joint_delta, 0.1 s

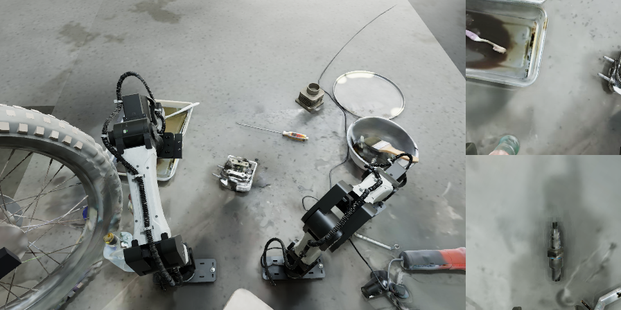R joints -55 88 57 -47 0 5, 173 -422 78, 12 -17 -98, -87 -50 -2, 33. L joints 12 77 98 -83 6 12, 276 216 315, 48 -1 -88, -3 -100 0, 94. Camera -190 20 968, 56 -1 -83, -3 -100 -1

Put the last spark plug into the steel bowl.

R496500492503509498501
